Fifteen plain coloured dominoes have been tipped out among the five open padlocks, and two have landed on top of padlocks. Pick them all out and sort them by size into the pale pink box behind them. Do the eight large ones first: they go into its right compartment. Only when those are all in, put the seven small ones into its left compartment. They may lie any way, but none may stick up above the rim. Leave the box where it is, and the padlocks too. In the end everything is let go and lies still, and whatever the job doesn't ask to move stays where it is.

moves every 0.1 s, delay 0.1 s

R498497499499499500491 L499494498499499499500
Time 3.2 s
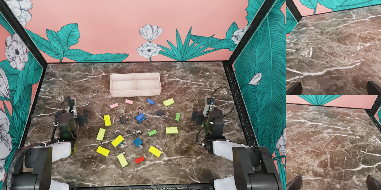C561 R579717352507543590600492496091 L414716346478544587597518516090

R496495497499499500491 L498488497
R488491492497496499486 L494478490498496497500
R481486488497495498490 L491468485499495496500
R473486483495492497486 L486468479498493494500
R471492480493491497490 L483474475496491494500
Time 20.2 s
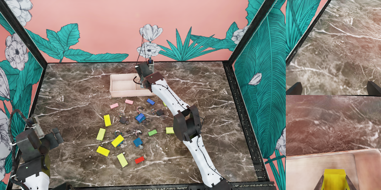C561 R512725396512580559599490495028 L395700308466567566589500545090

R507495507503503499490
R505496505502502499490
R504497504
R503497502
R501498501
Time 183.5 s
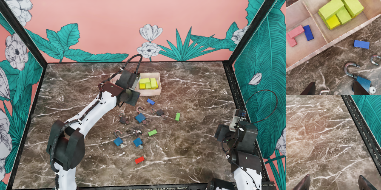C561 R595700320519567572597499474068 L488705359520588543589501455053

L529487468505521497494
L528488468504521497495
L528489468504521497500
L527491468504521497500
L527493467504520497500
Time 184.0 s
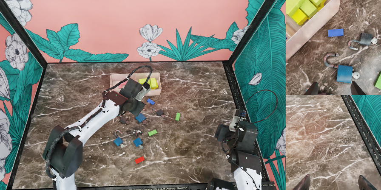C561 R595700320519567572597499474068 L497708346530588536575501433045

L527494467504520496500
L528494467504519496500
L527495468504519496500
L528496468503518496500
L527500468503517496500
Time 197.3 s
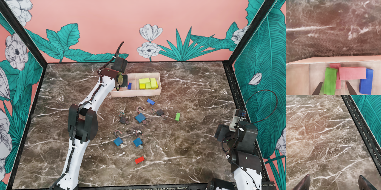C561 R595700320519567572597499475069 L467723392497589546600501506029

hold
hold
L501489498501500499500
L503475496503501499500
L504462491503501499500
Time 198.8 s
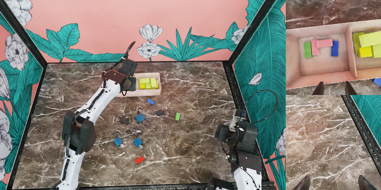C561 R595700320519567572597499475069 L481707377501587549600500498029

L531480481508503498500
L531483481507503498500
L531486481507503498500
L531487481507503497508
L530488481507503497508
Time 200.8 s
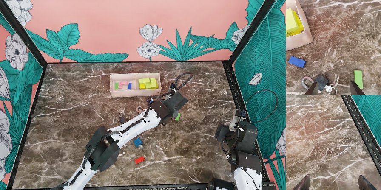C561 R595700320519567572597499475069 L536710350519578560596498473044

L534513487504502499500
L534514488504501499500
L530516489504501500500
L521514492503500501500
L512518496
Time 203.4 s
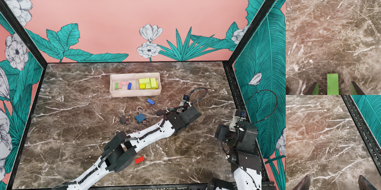C561 R595700320519567572597499475069 L549724346519576562595501470044

hold
L499502499
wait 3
L501498500
hold
L500503501
L500506502
L500509503
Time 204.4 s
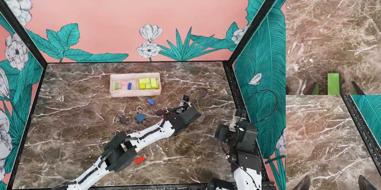C561 R595700320519567572597499475069 L549726346518576562595501470044

L500508502
L500510501
L500514500
L500515499
L501514499
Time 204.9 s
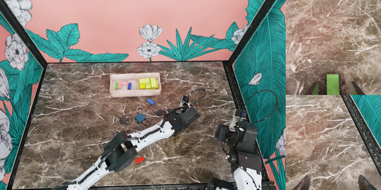C561 R595700320519567572597499475069 L549727346519576562595501470044

L500513499
L500512500
L500511500
L500510499
L500509499
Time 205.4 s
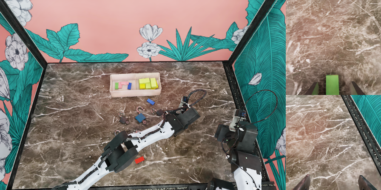C561 R595700320519567572597499475069 L549728347519576562595500470044

L500509499
L500508499
L500506499
L500503499
hold
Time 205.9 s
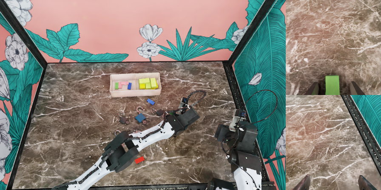C561 R595700320519567572597499475069 L549731346519576562595501470044

hold
L500500500500500500463
L500500500500500500463
L500500500500500500482
L500500500500500500491
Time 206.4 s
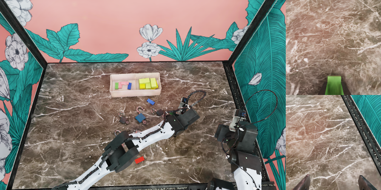C561 R595700320519567572597499475069 L549731346519576562595501470017

L500500500500500500491
L500500500500500500491
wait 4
L500486499501500499490
L500473499501500497490
L497460497502500497490
L494447494502500496490
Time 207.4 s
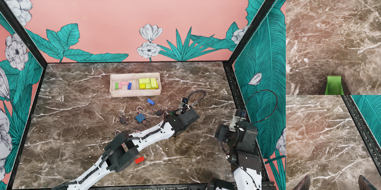C561 R595700320519567572597499475069 L549731346518576562595501470017

L481435497502498497490
L470425502502495496490
L465428507503494496490
L462438511502493497490
L461452515502493498490
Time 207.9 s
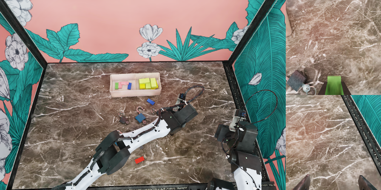C561 R595700320519567572597499475069 L541716345517576562596501472017

L462463514501493500490
L462468513501494501490
L464466514502494500490
L464463516502494499490
L464461518503494499490
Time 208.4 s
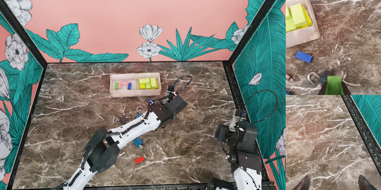C561 R595700320519567572597499475069 L528711351510577562598503480017

L464463518503495499490
L464466517502495500490
L465469517502495500490
L465470518502495500490
L466469519503495499490
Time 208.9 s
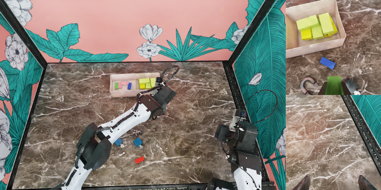C561 R595700320519567572597499475069 L514706359503578563599505489017

L467467519503495499490
L468466520503496499490
L470466520503496499490
L472466523504496498490
L474465526505496497490
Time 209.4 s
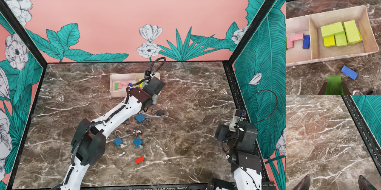C561 R595700320519567572597499475069 L502705367497578563600507496017

L474474526504497498490
L473485525502497500490
L473492524501497501490
L474496524500497501490
L474500524500498501490
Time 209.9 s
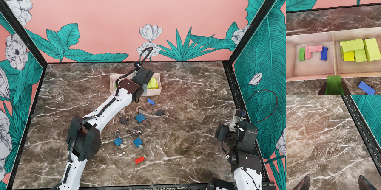C561 R595700320519567572597499475069 L489702377492576564600508504017

L473501524500498501490
L473500525
L475497527501499500490
L477498528
L479499528503501499490
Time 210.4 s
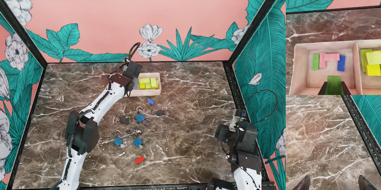C561 R595700320519567572597499475069 L477706385487578562599510508017

L479504526502501499490
L481506527503502498490
L484511526503502498490
L488514524503502498490
L494508518503502498490
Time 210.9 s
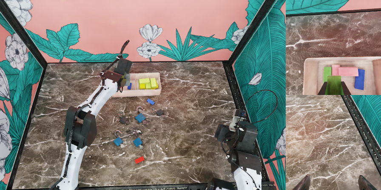C561 R595700320519567572597499475069 L467713393486578561599511508017

L499509512503502499490
L501507508502502499490
L501508507
L500512504
L498514502
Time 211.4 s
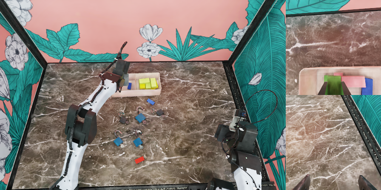C561 R595700320519567572597499475069 L466719396487578561599510507017

L498512502499500500490
L498508504
L498506504
L501500504
L503496504502501499490
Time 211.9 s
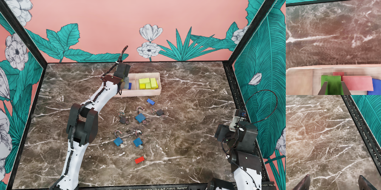C561 R595700320519567572597499475069 L466724395487579559599512507017

L503495503
L502496503
L502496503
L502496503
L502496503
L502496503
L502496503
L502496502
L501497502
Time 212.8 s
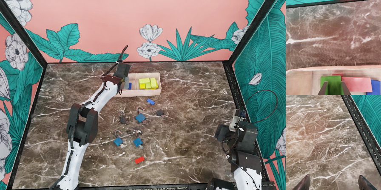C561 R595700320519567572597499475069 L466724395488579560599511506017

L501497502
L501497501
L501497501
L500497501
L500497501
L500497501
L500497501
L500497501
L501498501
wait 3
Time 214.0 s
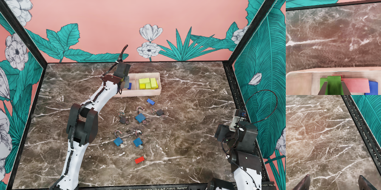C561 R595700320519567572597499475069 L466723396488578561599511506017

hold
hold
L500501499500500500514
L500501499500500500512
L500501499500500500509
hold
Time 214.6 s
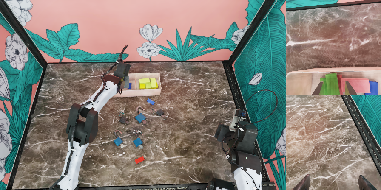C561 R595700320519567572597499475069 L466723396488578561599511506029

hold
hold
L501489497501500499500
L503476496502501499500
L504463490503501498500
L504449485503501498500
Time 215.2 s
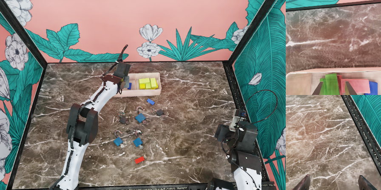C561 R595700320519567572597499475069 L466723396488578561599511506029

L505442476503500498500
L509441469504500498500
L510454462
L509467460
L506476461
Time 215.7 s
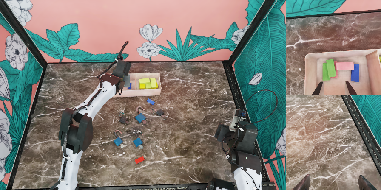C561 R595700320519567572597499475069 L471707386491577564600508504029

L504481462
L504480462
L505478463502498500500
L506478464503498499500
L506480464503498499500
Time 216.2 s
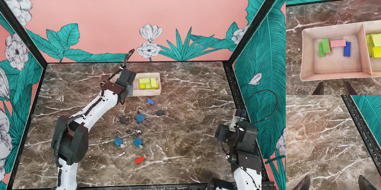C561 R595700320519567572597499475069 L475705371491578561600509503029

L506483464503500499500
L506485465502503499500
L506486465502506499500
L507486466502508499500
L509487465501511499508
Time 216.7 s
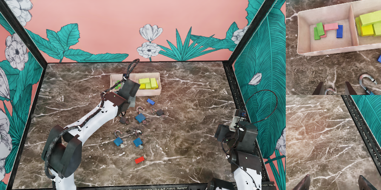C561 R595700320519567572597499475069 L478704358493579561600510498029

L511488465501513499508
L511491464500515499508
L511493464499517499500
L512494464499518499506
L513494464499519499505
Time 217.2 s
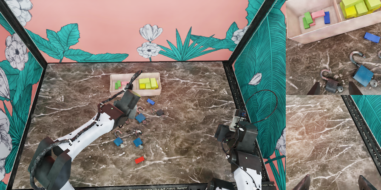C561 R595700320519567572597499475069 L482704343504580559597509480041

L514496463499520499500
L514496463499520499500
L513497463498520499500
L513498463498520499500
L513499463498521499500
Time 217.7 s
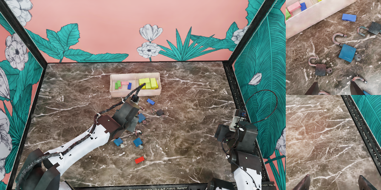C561 R595700320519567572597499475069 L486705331517582554591508459044

L512501462498521499500
L513501462498521499500
L513501462498521499500
L513502462498521499500
L512503462498521499500
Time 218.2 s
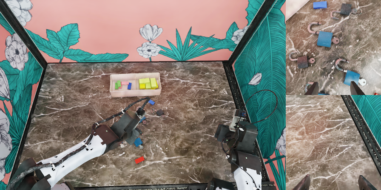C561 R595700320519567572597499475069 L492707316530585544577506436044

L512504462498520499500
L512504462498519499500
L512505462498519499500
L511506463497518499500
L511509464497517499500
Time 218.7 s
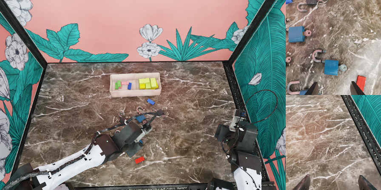C561 R595700320519567572597499475069 L496711303538586533560504420044

L511512464497516499500
L509516467497514499500
L507516472497512500500
L506514478498509500500
L505511484498507500500
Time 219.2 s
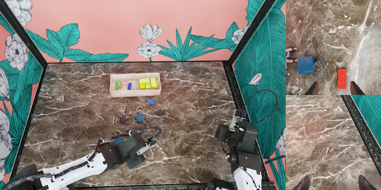C561 R595700320519567572597499475069 L500716292542588524546502411044

L503514489498505500500
L500516492498503501500
L499517493498503501500
L500515494498502501500
L500513495
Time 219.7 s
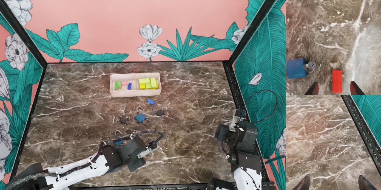C561 R595700320519567572597499475069 L500721290542588522544501410044

L500513495
L499513494498502501500
L499511494498503501500
L499508494498502501500
L499506494
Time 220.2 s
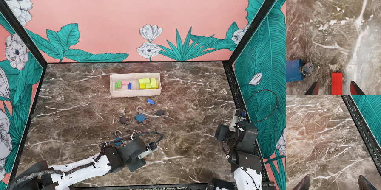C561 R595700320519567572597499475069 L501723291542588522544501410044

L498506494
L498506494
L497506494
L498505495
L499504496
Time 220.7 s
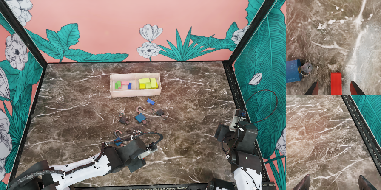C561 R595700320519567572597499475069 L501724290542588521543500410044

L500502498
hold
hold
hold
L499505500
L499509500
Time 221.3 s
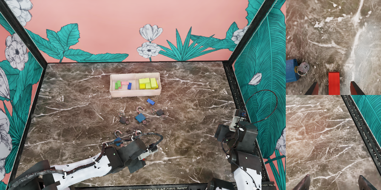C561 R595700320519567572597499475069 L501725289542589520543500409044

L499511500
L501507501
L503504502
L503504502
L502507501
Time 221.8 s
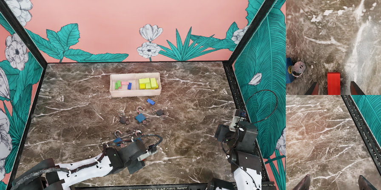C561 R595700320519567572597499475069 L500729289541589519542500409044

L501508501
L502505502
L503501502
L502500502
hold
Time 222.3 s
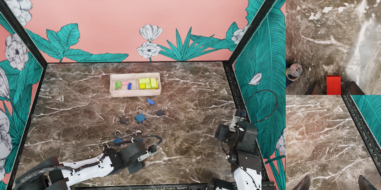C561 R595700320519567572597499475069 L500731289542589519542500409044

hold
hold
L501500501501500499463
L500500501500500499463
L500500500500500500483
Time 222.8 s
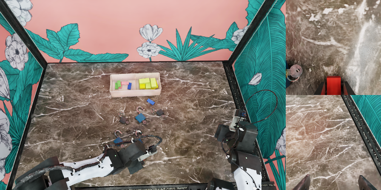C561 R595700320519567572597499475069 L501731289543588520542500409017

L499500500500500500491
L500500500500500500491
L500500500500500500491
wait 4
L504487503501500498490
L509475505503500495490
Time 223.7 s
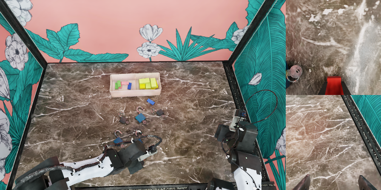C561 R595700320519567572597499475069 L500731289543588520542500409017

L511459506504500494490
L515444508505499492490
L510432515505494493490
L500431519503489496490
L489442526501485499490
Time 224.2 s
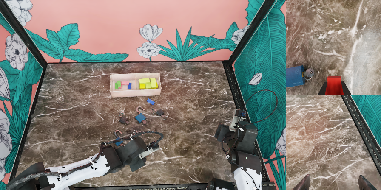C561 R595700320519567572597499475069 L504717291548585524543501410017

L482452531500482502490
L479467534500481504490
L480475533500482504490
L483482533500483504490
L484487535499483504490
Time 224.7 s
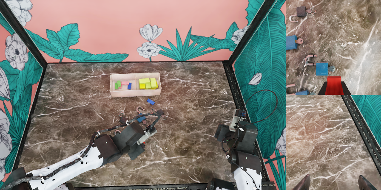C561 R595700320519567572597499475069 L499702303541585533560502420017

L486487537500483504490
L486484538501483502490
L486482538502483501490
L486481539503482500490
L486483539503482501490
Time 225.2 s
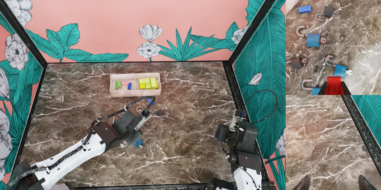C561 R595700320519567572597499475069 L494699317532587539574503433017

L486484540503481501490
L486485540503481501490
L485486541503481501490
L485487541503481501490
L484487540503481500490
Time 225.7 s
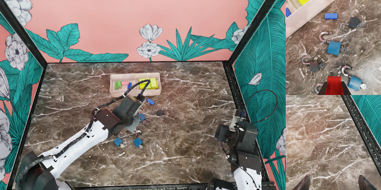C561 R595700320519567572597499475069 L489697331522586545586505449017

L484488540503481500490
L483489540503481501490
L484490541503481501490
L484491540503481501490
L482492540503481501490
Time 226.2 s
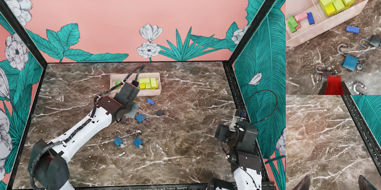C561 R595700320519567572597499475069 L485696345512586550594506467017

L482492539503481501490
L481493539503482501490
L481494539503483501490
L481496538503483502490
L481497538503484502490
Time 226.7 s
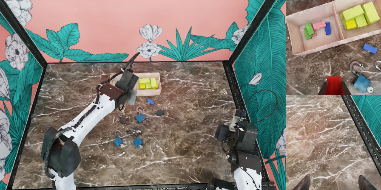C561 R595700320519567572597499475069 L480697360502585552599506485017

L481499538503484502490
L480500537503485502490
L480500537503486502490
L480501536502487502490
L481503535502489502490
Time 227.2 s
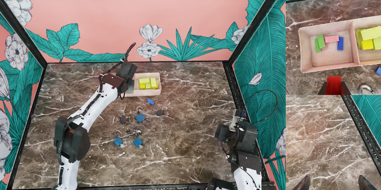C561 R595700320519567572597499475069 L476700373495584553600507498017

L480505533502492502490
L480509531501494503490
L481510532501496503490
L483512532501497502490
L484515529501498502490
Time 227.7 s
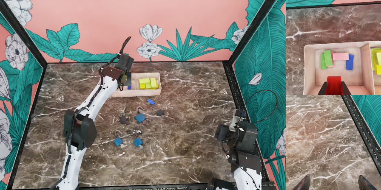C561 R595700320519567572597499475069 L471705387491584554600507506017

L486520524
L489522520
L493513515
L495510512502500501490
L496506510502500500490
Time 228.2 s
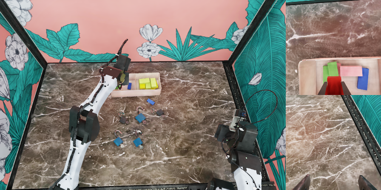C561 R595700320519567572597499475069 L467718393489586550599510506017

L496506509
L494510507501499501490
L493514505
L493515503
L492514502
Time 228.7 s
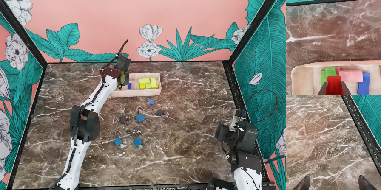C561 R595700320519567572597499475069 L467720394490585552599509505017

L492512503499498502490
L495507503
L498502504501499501490
L498497504
L498494504
